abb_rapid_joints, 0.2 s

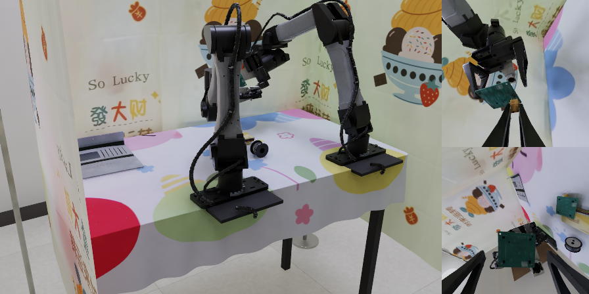R joints 5 113 89 -69 -75 23, 347 -37 197, -10 96 -26, -42 -28 -86, 93. L joints -23 92 22 70 30 80, 325 3 166, 60 -80 0, -14 -10 -98, 15. Camera -823 785 523, 78 -50 -37, -54 -84 0
T_ROB_R: MoveAbsJ [5.3,112.5,88.6,-69.2,-74.7,23.5], vmax, fine, tool0;
T_ROB_R: g_MoveTo 92.6;
T_ROB_L: MoveAbsJ [-22.7,92.4,21.8,70.3,30.2,80.1], vmax, fine, tool0;
T_ROB_L: g_MoveTo 14.7;

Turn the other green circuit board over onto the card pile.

T_ROB_R: MoveAbsJ [6.6,110.8,85.1,-62.6,-75.5,29.6], vmax, fine, tool0;
T_ROB_R: g_MoveTo 92.9;
T_ROB_L: g_MoveTo 0.0;
